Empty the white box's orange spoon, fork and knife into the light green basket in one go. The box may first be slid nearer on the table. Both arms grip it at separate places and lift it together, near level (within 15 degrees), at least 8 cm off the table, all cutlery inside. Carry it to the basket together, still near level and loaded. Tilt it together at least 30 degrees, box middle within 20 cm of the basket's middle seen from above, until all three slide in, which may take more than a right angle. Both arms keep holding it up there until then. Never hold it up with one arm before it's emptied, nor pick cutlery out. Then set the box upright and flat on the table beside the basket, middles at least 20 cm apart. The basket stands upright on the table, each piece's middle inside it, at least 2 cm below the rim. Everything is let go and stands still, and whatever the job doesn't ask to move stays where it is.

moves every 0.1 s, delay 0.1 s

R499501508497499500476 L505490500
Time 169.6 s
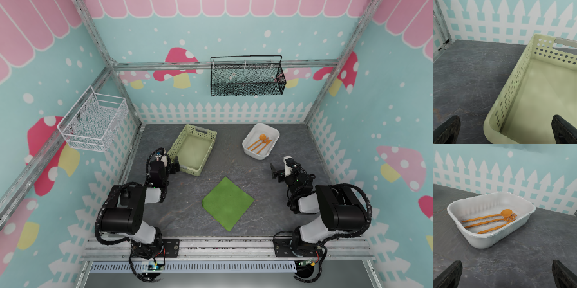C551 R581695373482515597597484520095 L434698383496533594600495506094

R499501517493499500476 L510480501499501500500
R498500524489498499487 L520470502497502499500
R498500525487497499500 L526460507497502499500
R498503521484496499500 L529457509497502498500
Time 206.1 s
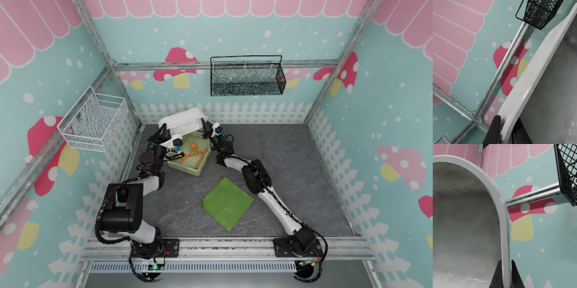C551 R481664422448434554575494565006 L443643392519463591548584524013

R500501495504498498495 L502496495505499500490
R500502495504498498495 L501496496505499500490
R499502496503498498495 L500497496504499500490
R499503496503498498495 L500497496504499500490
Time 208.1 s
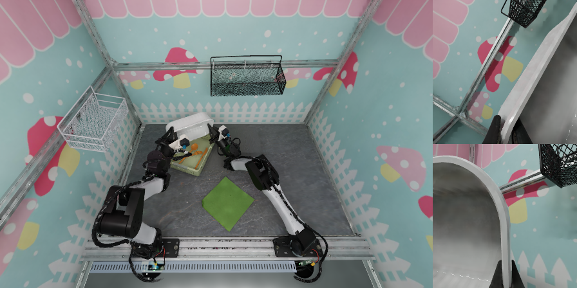C551 R490671419443446561574498567006 L452648392517475595554583512013

R528492491487498488495 L524487502489497490490
R523499493487498489495 L518494503489498491490
R524495492487497489495 L520492503489497490490
R528497492485497488495 L523494502487497490490
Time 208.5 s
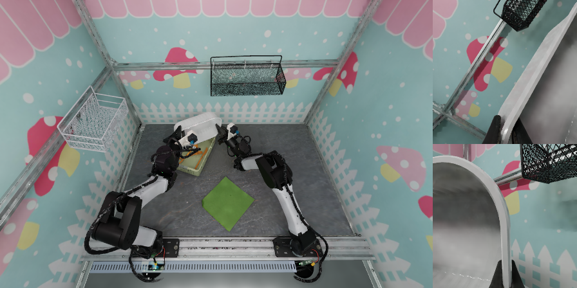C551 R500670417438458567574500568006 L460648392515485598561580503013

R522499492487498490495 L517495501489497492490
R524497490486497489495 L521495501488497491490
R529500491484498488495 L522499501486497490490
R523502491486498490495 L517500501488497492490
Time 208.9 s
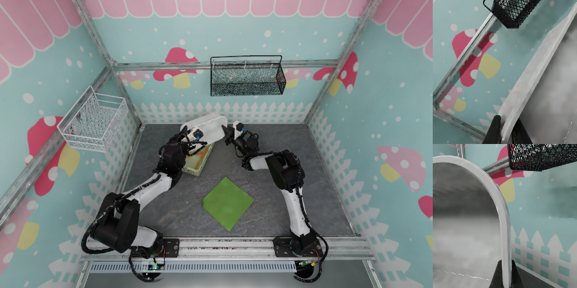C551 R509672415434474571573504569006 L467650393513499599567574492013

R526501489486497489495 L521501501488497491490
R530507490483498487495 L524508502485497489490
R539515487478498485495 L531517502481497487490
R543514486477497484495 L535518503480497486490
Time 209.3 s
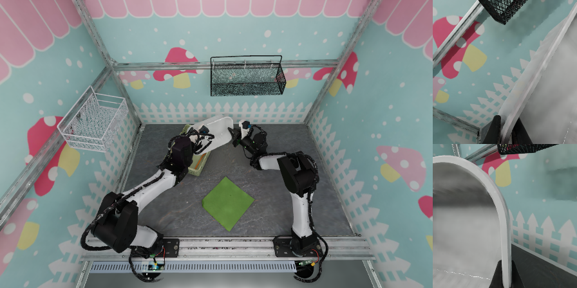C551 R517674412431492572571508570006 L474652393511513599574565483013

R542518485476497483495 L534523501478497485490
R541523483475497483495 L533529500477497485490
R540527482474498483495 L533534498476497485490
R541528481474498483495 L533536497476497485490
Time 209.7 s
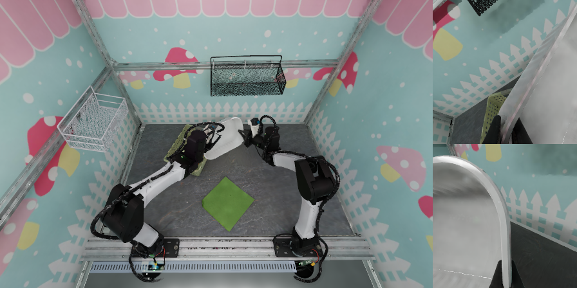C551 R531677410430516570571512569006 L485658393512531594583550473013

R540526482474498483495 L533536497476497485490
R540523482475498483495 L533535497477497485490
R540523481475498482495 L532537496477497485490
R540524480475499482495 L532539494477498484490
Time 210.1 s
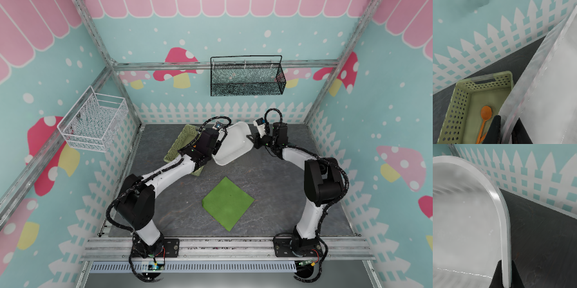C551 R543685407432541561571518568006 L495669393515550585589530466013

R528518481481499486495 L522529494483498489490
R525523481480499487495 L520534494482498489490
R526528482478500486495 L521540494480498489490
R522523485482500488495 L519533496484499491490
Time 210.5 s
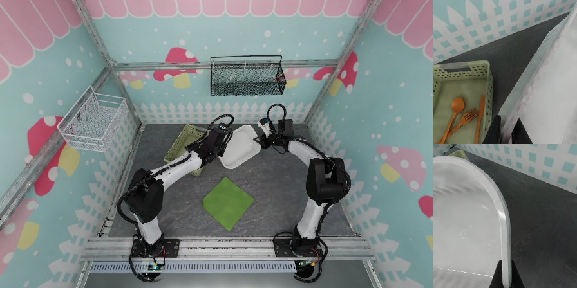C551 R552689404438559551572520566006 L502677392521562576593512465013

R523524484481500487495 L520536496483500490490
R525525483479501486495 L520539494481500489490
R521519486483501488495 L517531496485500491490
R521523485481501487495 L519537495483500490490
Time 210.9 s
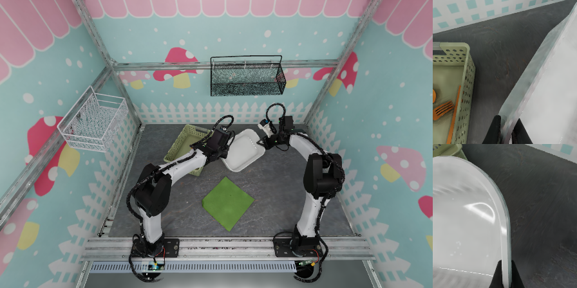C551 R557695403443572540573522564006 L507687391526570567594498465013

R522526483480502485495 L519541494481501489490
R520520486482502487495 L516535496484501490490
R518521485482502487495 L514536495484501490490
R517518485484502488495 L513532494485501491490
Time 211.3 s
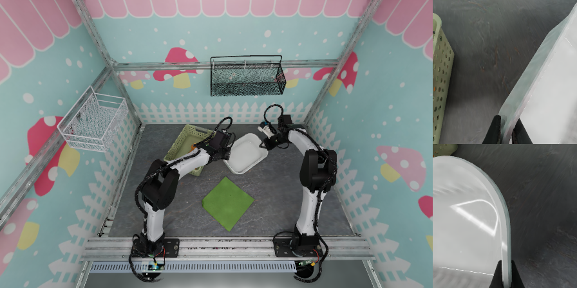C551 R562702402451582528575524562006 L511697391533576556593484468013

R515515487486502488495 L511529495487501492490
R513515487487503490495 L509527496489502493490
R512513488489503491495 L508524496491501494490
R510511489491503492495 L506521497493501495490
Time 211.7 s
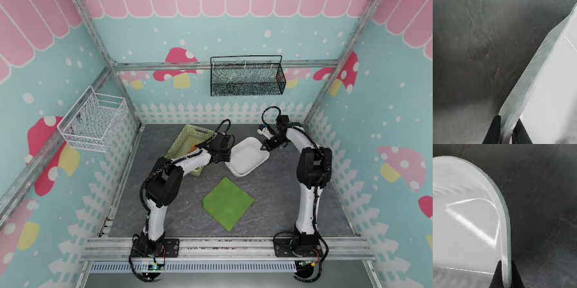C551 R564707401456588519576525560006 L514705390538579548592474470013

R509510490492502493495 L506519497493501496490
R508507490493502493495 L505517498494501497490
R508508491494502494495 L504516498496501497490
R507508491495502494495 L503516498497501498490
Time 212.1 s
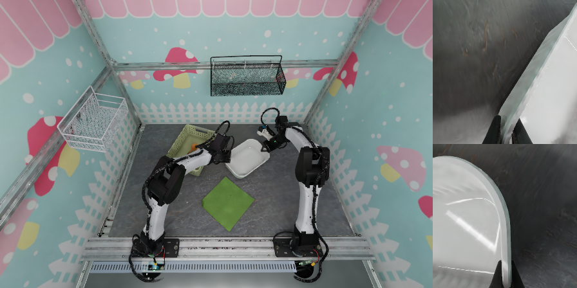C551 R565710401459590516577525558006 L515708390540580545591471471013

R507509492496502495495 L503517498497501498490
R507511491496502495495 L503518498497501499490
R506510491496502495495 L503517498497501499490
R506509491496502496495 L502515497497500499490
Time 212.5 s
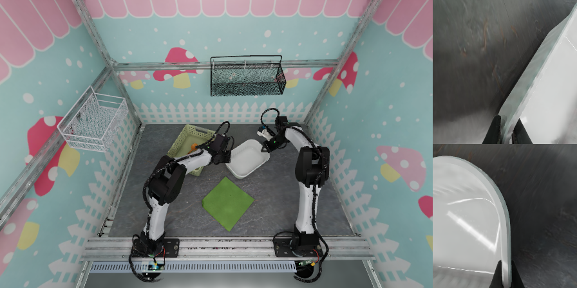C551 R566711401459590516578525558006 L515709390541580544591470471013

R505507491496502496495 L502513497
R505506491496502496495 L501512497
R505506491496502496495 L501512497
R505506491496502496495 L501512497
R505506491496502496495 L501512497
R505506491496502496495 L501512497
R505506491496502496495 L501512497
R504506491496501496495 L501511497
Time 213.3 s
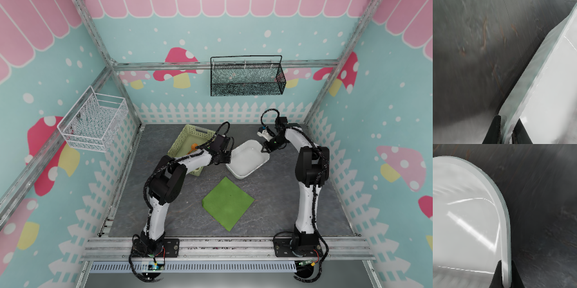C551 R566712401460590516578525558006 L515710390541580544591469471013

R504505491496501496495 L501511497
R504505492496501496495 L501511497
R504505492496501496495 L501511497
R504505492496501496540 L501511497497500500539
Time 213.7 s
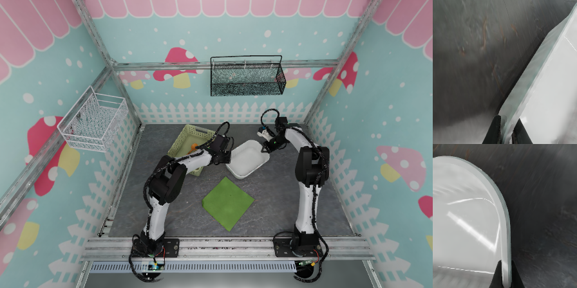C551 R566712401460590516578525558006 L515710390541580544591469471013

R504505492496501496540 L501510497497500500539
R504504492496501496532 L500510496497500501528
R502501494497501498507 L497509494497501503500
R500499496 L496509493497501503500
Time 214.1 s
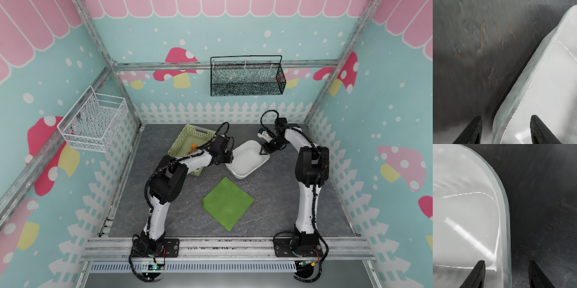C551 R567713399463592514579523556048 L517711391544578545590466472050

R499499498 L495510493497502504500
R499498498 L495510492497502504500
R499498498 L495509493497502504500
R501491497 L491503489496501505500
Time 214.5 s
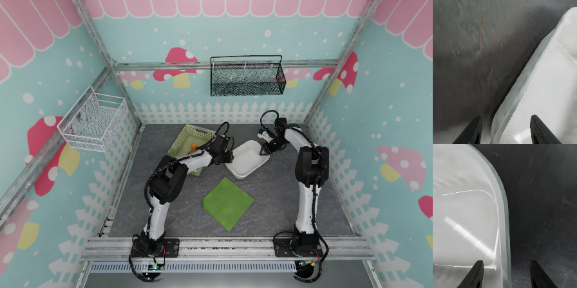C551 R568714399464592513580523556050 L517711391544577546589465472050

R504484496 L488497485496501505500
R510468494 L480484478496501505500
R516452495 L474469471497502505500
R517447496506500503500 L470454470501498506500
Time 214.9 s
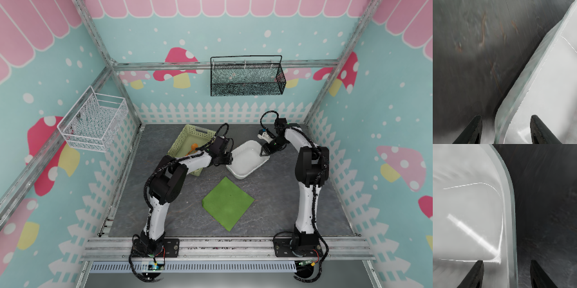C551 R568712397464593510580525555050 L515712388543579543590466473050

R519449494509501504500 L469448472505495508500
R515458492509500505500 L473463477504494509500
R511460491510500507500 L467477474504491512500
R509463491511499508500 L464486471503490514500
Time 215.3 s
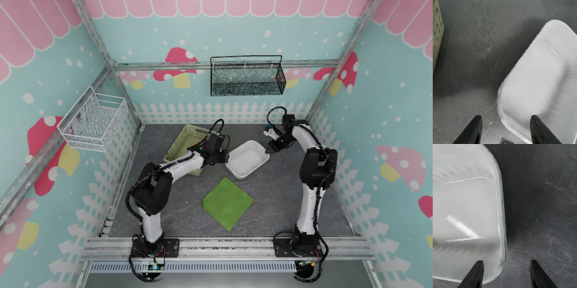C551 R574704395464592513581524554050 L509696383541576551591468474050

R508468492511499508500 L465490472502491514500
R509468495512500507500 L466484477504491513500
R508469498513499507500 L467485481505491512500
R506471498513499507500 L467491479504492512500
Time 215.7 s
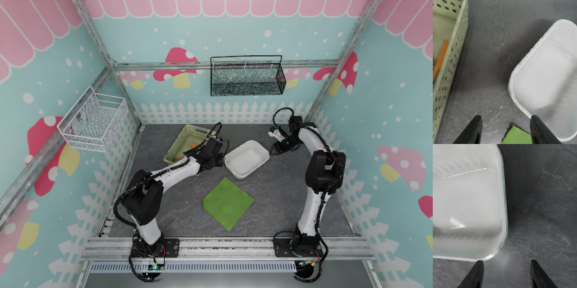C551 R577701390461590516581526553050 L502693377531576557595475481050

R505472499513499506500 L469494481503493511500
R504473500512499506500 L473494484502494510500
R503473502511499505500 L476495486501495510500
R502475503511499505500 L478496487501496509500
